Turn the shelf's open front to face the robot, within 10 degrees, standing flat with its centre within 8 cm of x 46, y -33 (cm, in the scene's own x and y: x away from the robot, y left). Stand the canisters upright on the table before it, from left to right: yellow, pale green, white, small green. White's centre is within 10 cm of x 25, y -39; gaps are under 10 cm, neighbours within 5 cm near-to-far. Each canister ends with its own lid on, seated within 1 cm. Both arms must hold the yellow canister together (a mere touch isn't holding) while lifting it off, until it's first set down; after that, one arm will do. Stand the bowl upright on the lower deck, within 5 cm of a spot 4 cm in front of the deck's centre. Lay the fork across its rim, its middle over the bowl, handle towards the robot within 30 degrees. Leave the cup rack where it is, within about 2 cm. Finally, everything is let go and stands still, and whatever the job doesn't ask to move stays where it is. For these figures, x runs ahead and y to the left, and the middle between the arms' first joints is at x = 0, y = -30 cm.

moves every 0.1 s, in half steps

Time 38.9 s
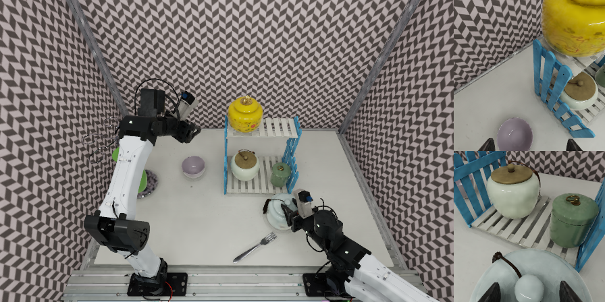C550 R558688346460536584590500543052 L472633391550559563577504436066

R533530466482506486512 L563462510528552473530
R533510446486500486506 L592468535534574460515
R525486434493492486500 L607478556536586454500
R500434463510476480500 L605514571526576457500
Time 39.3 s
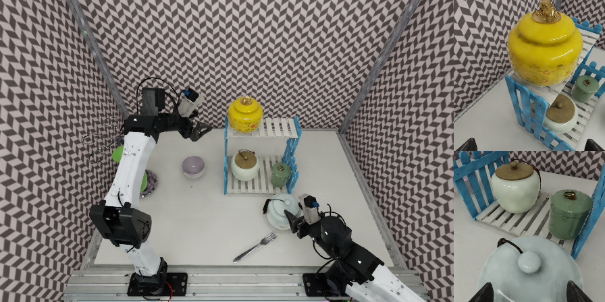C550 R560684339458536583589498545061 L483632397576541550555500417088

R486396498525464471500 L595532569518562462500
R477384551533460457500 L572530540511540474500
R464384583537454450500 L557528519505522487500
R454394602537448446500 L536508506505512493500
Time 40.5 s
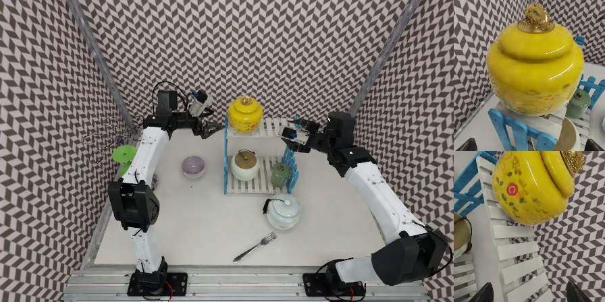C550 R552635394440533573522419554061 L493637404588530537539499408088

R465474607538468459500 L509502506
R466508573521480474500 L509502506
R468526547507488488500 L507504505
R477526519500492496500 L507502505
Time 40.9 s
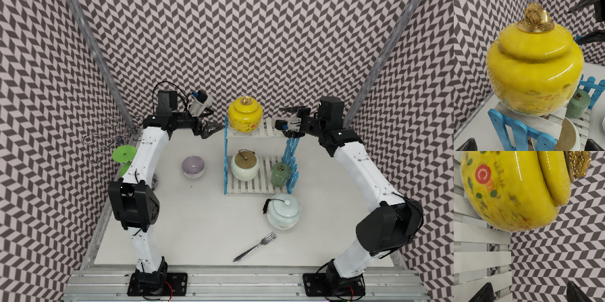C550 R549635406439532572506411545061 L493638405588530537539499408088

R481510510501494498500 L507502505
R483500504 L507502505
R483498504 L507502505
R483498504 L507502505
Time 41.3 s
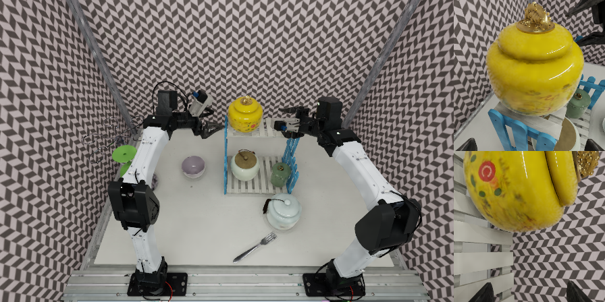C550 R549636407438533571505411545061 L493637405588530537539499408088

R486498503 L507502505
R486500503 L507502505
R486500503 L505502504
R486500503 L506500502
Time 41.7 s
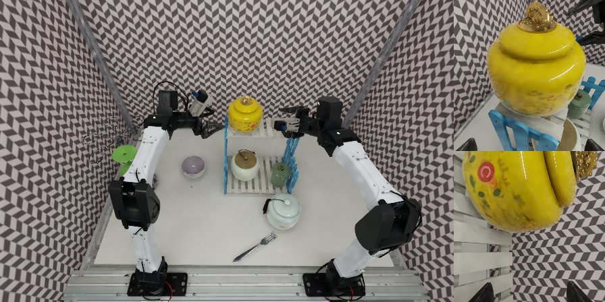C550 R549636407438533572505411545061 L493638405588529537539499408088

R486500503 L504498500
R486500503 L503498499
R486500503
R486502503
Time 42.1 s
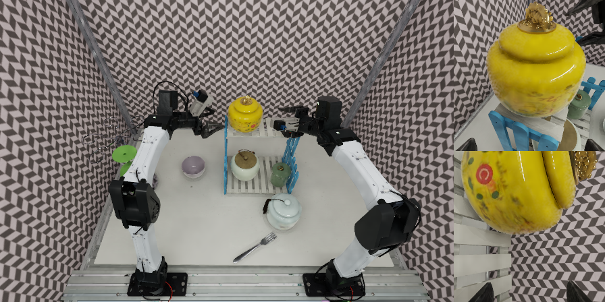C550 R548636407438533571505411545061 L493638405588529537538499408088

R488504502
R494502500
hold
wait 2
R487510510 L516510504501498498500
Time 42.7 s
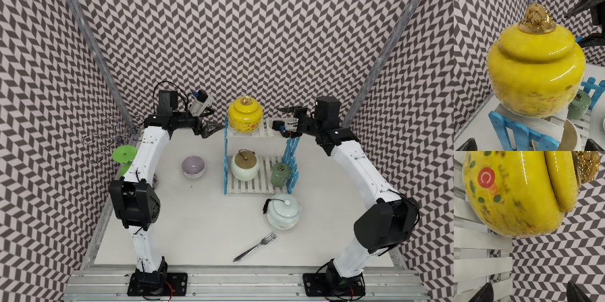C550 R547636407437533571504411545061 L493638405589529536538499408088

R476520521501502503500 L526520511501496498500
R479520520 L522522509
R480522522 L521520511499494502500
R487518523497506501500 L516512515501492503500
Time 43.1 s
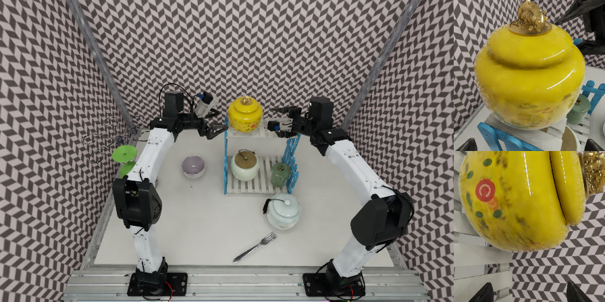C550 R542638409435531570504410544061 L498639406590527535537499407088

R486520524496506500500 L518518514499494502500
R487518523496506500500 L517522516497494503500
R492510520498506499500 L513526516497494503500
R496504516500508500500 L507528516496492505500
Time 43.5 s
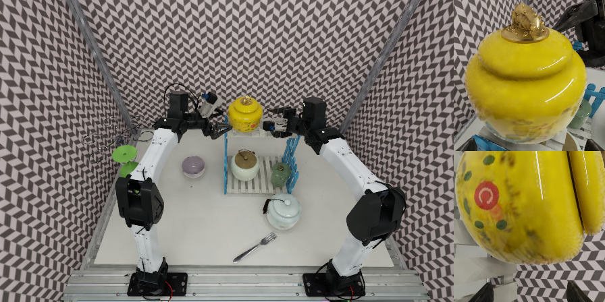C550 R539641412435533569504411545061 L502640406590527535537499407088

R496500516500506500500 L507522514497494503500
R494502515 L508520512497496503500
R493504517 L513522512497496503500
R494508515 L509520510497496503500
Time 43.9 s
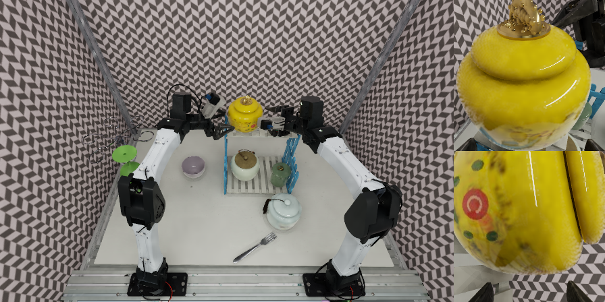C550 R537641413435532569503411545061 L504641407590527534536498407088

R500506511 L504512510498496504500
R503504508 L498508510498494504500
R506502507 L495508511498494504500
R506502507 L494506509498494504500
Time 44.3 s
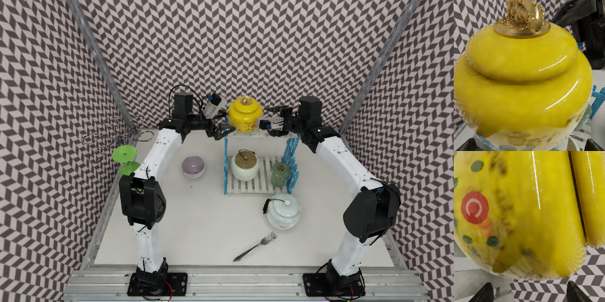C550 R537641414435532569503411545061 L505642407590527534536498407088

R506502507 L494506509498494504500
R506502507 L494506509498494504500
R504500506 L494506509498494504500
R502500505 L494506509498494504500
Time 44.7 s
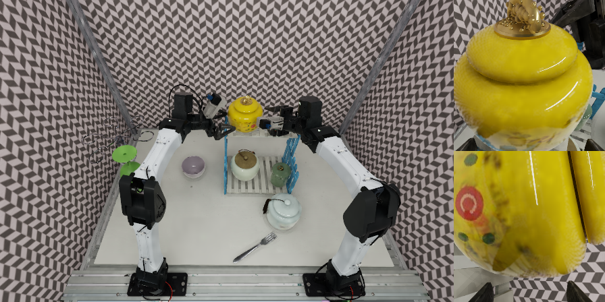C550 R538641414437533570504411545061 L505642407590527534536499407088

L494508509498494504500
L495508507
L497508503
L497508503
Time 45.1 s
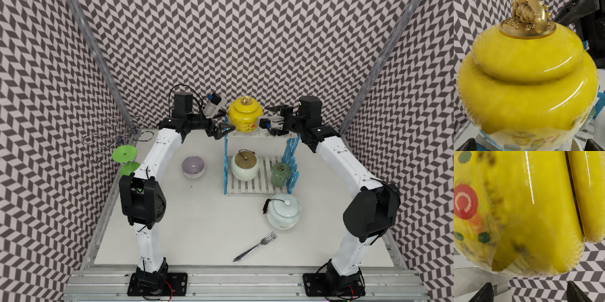C550 R538641414437533571505411545061 L504642408589528536538499407088

L497506501
L497506501
L499506502
L499506502
L499506502
L497506501
L497504501
L498504499
L498504499
L497504501
L497504501
R443500466497474507500 L538490481504514495500
R384498429495448513500 L577474460511530489500
R357490405496434516500 L596462440514540486500
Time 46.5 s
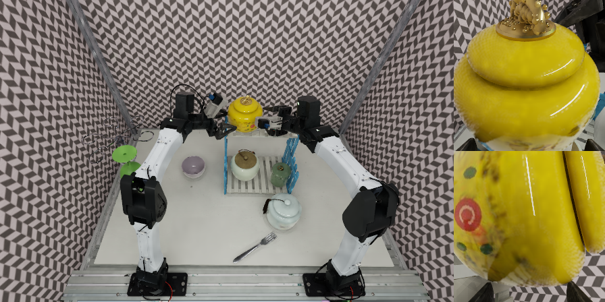C550 R535641414435532569505411546061 L506642408589528536538499407088

R336484384499422519500 L614450417518550482500
R345462387504428517500 L609430406518552482500
R355438394507432516500 L607414401518552482500
R363404386508434516500 L606382388520552482500
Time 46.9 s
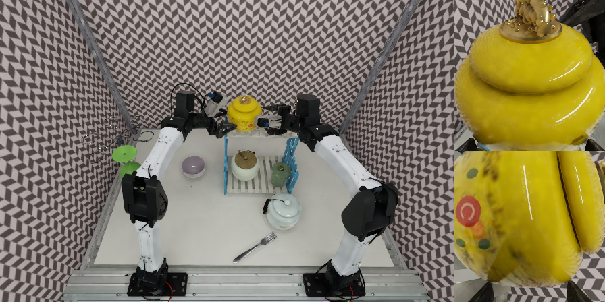C550 R535639414435533568505412547061 L506641409588529537539498408089

R370374378512438518500 L608354373525554482500
R366364346517444522500 L589348335527558481500
R364370319517450522500 L572360302527562481500
R354392292514454523500 L547388273522566483500
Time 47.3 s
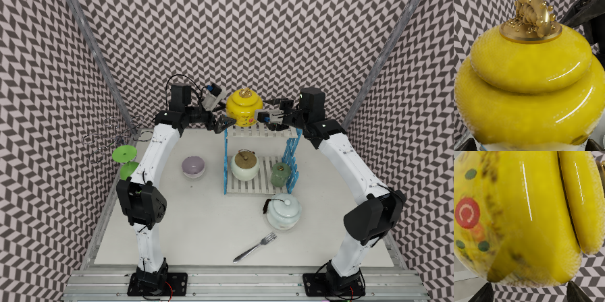C550 R533628407437531571506411545061 L504630403588528538539501408089

R344394279517454526500 L526394256523568481500
R333410279522448531500 L509418260525566482500
R329430288523446533500 L498444272523564481500
R329462305523440533500 L496480293520558482500
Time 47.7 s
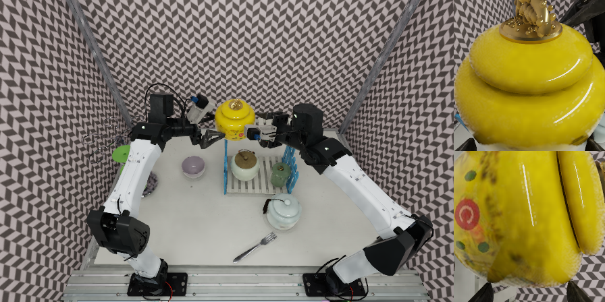C550 R523625384437528572509410543061 L493626381588530536537503407089

R330480319523438533500 L494506312520554482500
R332496328523434533500 L495524327518548482500
R335496332522432535500 L494528335518544482500
R335492333524426538500 L495528342520540478500
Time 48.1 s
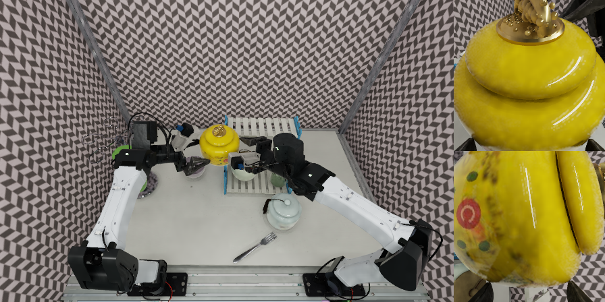C550 R510639370433530568506411545061 L481641366584537539542502409090

R337484332525424540500 L495524347521536474500
R338480330526420543500 L496526351522532472500
R337478332525418545500 L494526360523530470500
R339480338524418547500 L496532373524526469500
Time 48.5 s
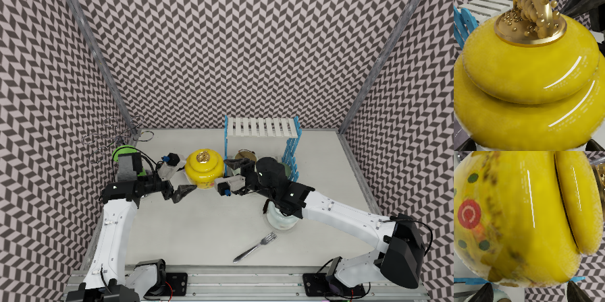C550 R499653360427530561500411545061 L471655353579540547550502413090

R343480339524418547500 L500536383524522467500
R358480345523422548500 L511540403527522466500
R369476350525424551500 L518536423531522467500
R390470362524430553500 L536532448533530466500
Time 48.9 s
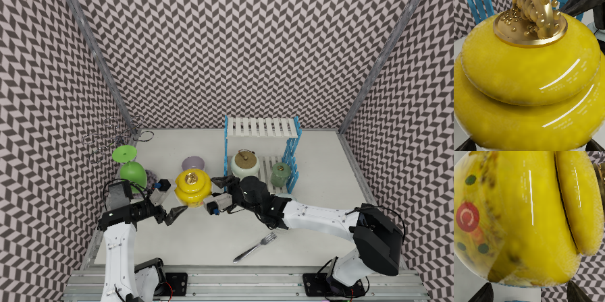C550 R488671353421531553495411545061 L460674343571543556561503421090

R403466372524432553500 L547528465535534467500
R412458378524434553500 L556524473536536465500
R413454378524436553500 L557520476536538465500
R413450378522436552500 L557514476534538464500
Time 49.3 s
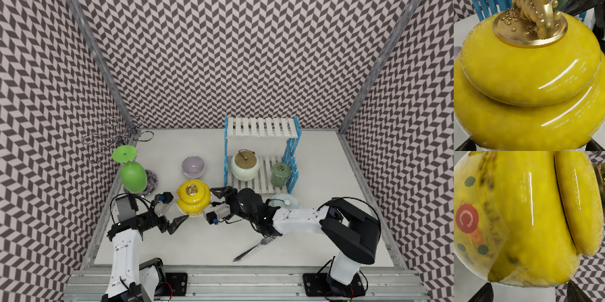C550 R486688353421531553495411545062 L459691342570543557562504422090

R413446380523436550500 L558508474532538463500
R412448378518436546500 L559502472530536463500
R413454378516434541500 L560498470528534462500
R414448377514434540500 L561488467525534460500
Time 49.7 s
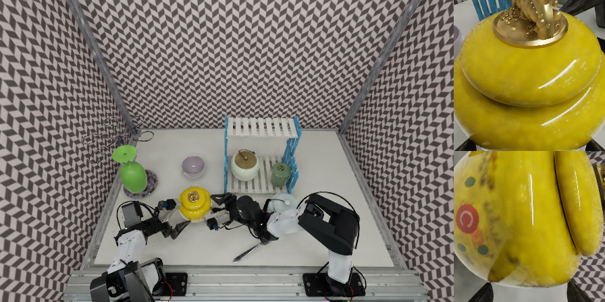C550 R486703353421532552494411546062 L459705343570543557562503422090

R414444377513434538500 L562478465520534461500
R417434375513434538500 L562464465520534461500
R417432375512434535500 L563456463518534460500
R418434374511434532500 L563454461517534459500
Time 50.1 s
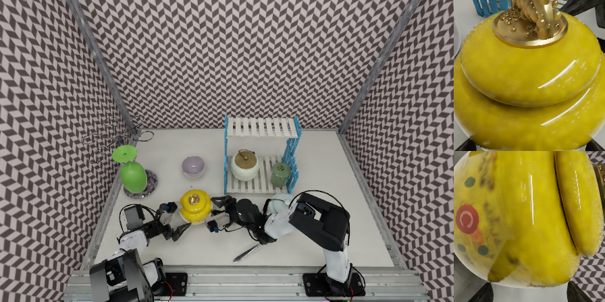C550 R486707353421532552494411546062 L459710343570544557563502422090

R419438374508434529500 L563454461517534459500
R424456374504436523500 L562462458511532463500
R430476374500440515500 L559470455505528465500
R456492413501460509500 L548486457502522475500
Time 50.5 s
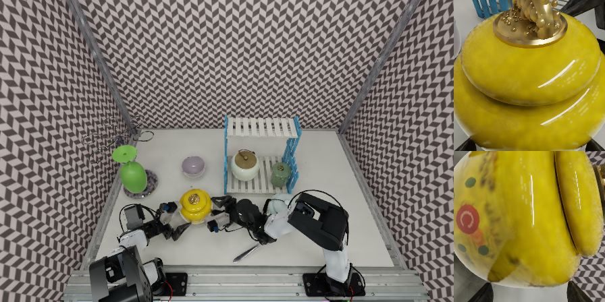C550 R486707353421532553495411545062 L459710343570543557562503422090

R480504453501480503500 L538502459498518484500
R512514486503496497500 L523512453495514491500
R545522516504512491500 L508524449490510498500
R542520515503512493500 L509518452491510496500
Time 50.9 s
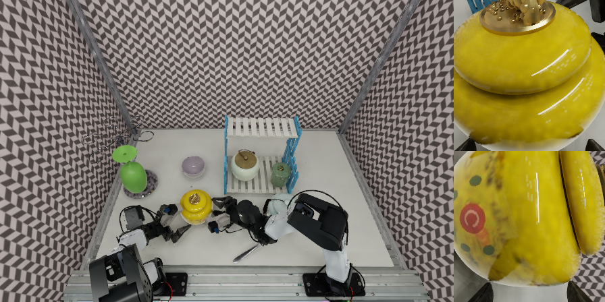C550 R487708353421531553495411545062 L459711341571544556560505420090

R535518514503510493500 L512512460490506494500
R526510511502506494500 L512500475496506494500
R521508506502504496500 L509494484500504494500
R521508506 L507494488500502494500
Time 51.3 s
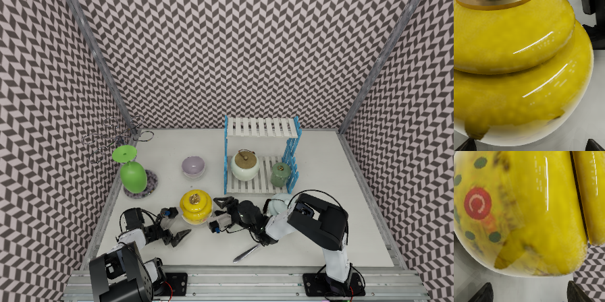C550 R488709353423533555494411545062 L459714338572547552558501419090

R520508504 L507494488500502494500
R520508504 L509494489500502494500
R520508504 L509494489500502494500
R520508504 L509494489500502494500
R520508504 L507494488500502494500
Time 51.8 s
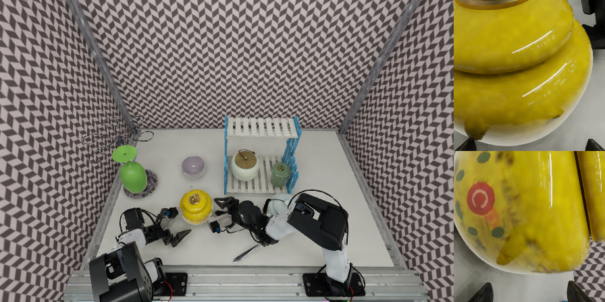C550 R490710354424533555494411545062 L459714338572547552558501419090

R516504504 L506494490500502494500
R507496503 L509494489499502491500
R501492503 L508494490499502491500
R499490502 L508494490499500491500
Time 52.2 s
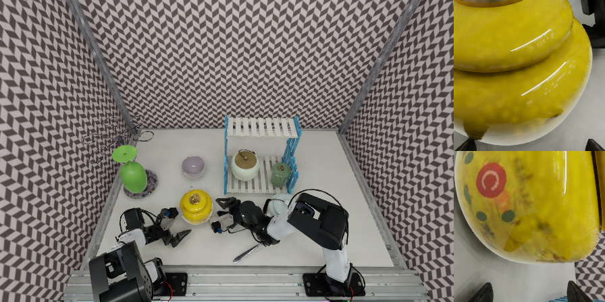C550 R491711354425535556493411545062 L459714338572547552558501418090

R499490502 L508492490501500492500
R500492500 L508490490501500492500
R499492502 L508492490500502494500
R499490502 L508492490501502492500
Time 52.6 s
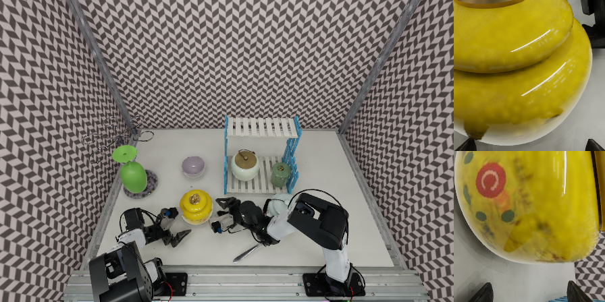C550 R491711354425534556493411545062 L459714338572547552558501418090

R500492500 L508492490501502492500
R500492500 L508492490501500492500
R500492500 L508492490501500492500
R516496492498502495483 L511482479494502489491
R534502481492504488483 L513470469488502487491
R540456486488512497491 L510454470488502487482
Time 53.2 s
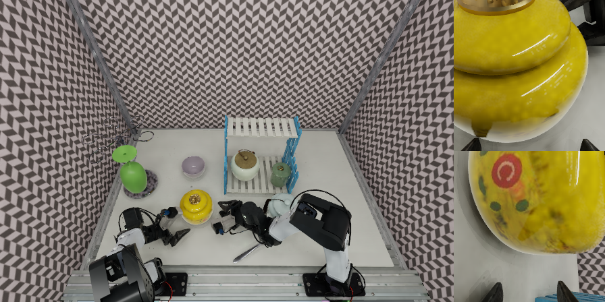C550 R494712353427538556491412547045 L459712337572547551558499419078

R536404497486520507500 L509442473490500487482
R547382528472550538500 L506442479489496491482
R564394550454576559500 L504444484485492494482
R578438564439588570500 L492448493474482507482
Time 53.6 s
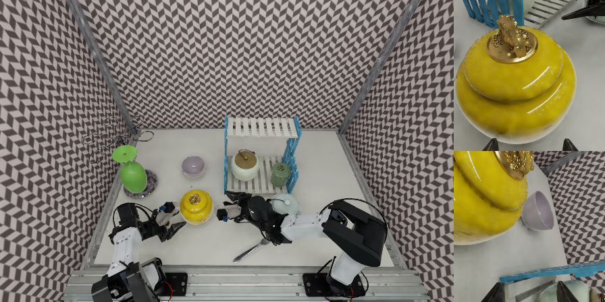C550 R501694356434531568519419555045 L458702338570548552560500420050

R585464571431592574500 L483454500463474517486
R595458580433594581500 L470442516453460531493
R598442583437596587500 L458434528446446543500
R592430576450600590500 L469430550449432542500
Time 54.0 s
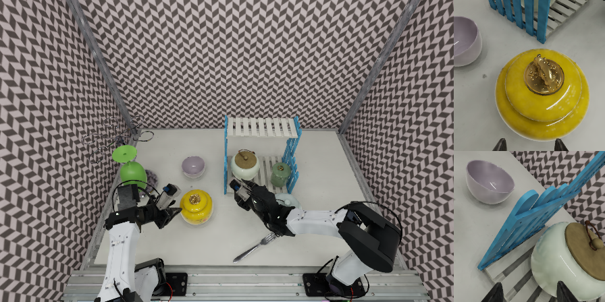C550 R513690367455535582564448557045 L456690343557564553567501426040

R584430569460604587500 L479436567453422541500
R562444566472596579500 L507460574457422530500
R547454571480588572500 L521472580463424526500
R526484564488558545500 L538488598475446520500
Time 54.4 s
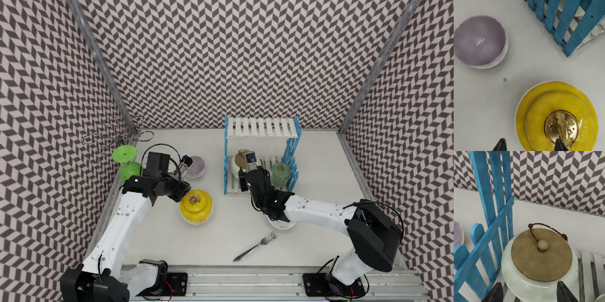C550 R520676380483533593598494520045 L464678359529583548584502445040

R514512555492534520500 L552490612485470516500
R511522531494516504500 L531508631505510509500
R505510515496508500500 L513528639520544504500
R501494507 L490554615521548502500
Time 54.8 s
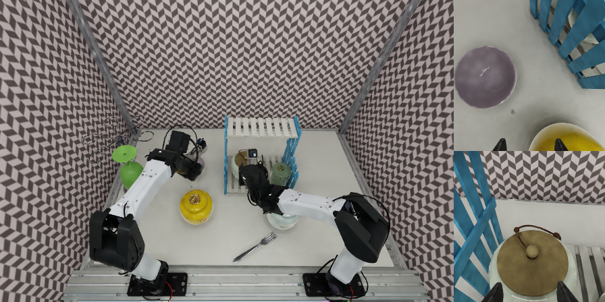C550 R522680385490536593599499511045 L471681377525586545583504445040

R500488506 L485558600520544499500
R500490504 L497548561512530496500
R500492504 L501538535508516497500
R500492504 L502514516505508498500
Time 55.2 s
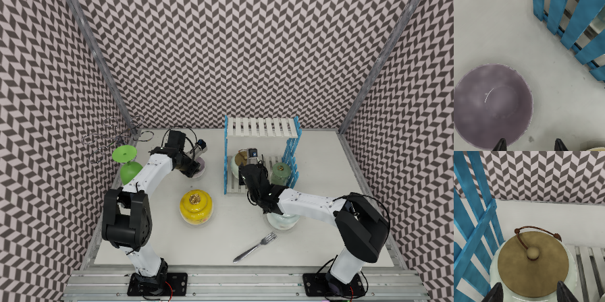C550 R522679385490536593599499511045 L468692388532585543574506433040

R500492504 L500504506505504498500
R500492504 L498506499
R500492504 L499506497
R501494503 L498508495
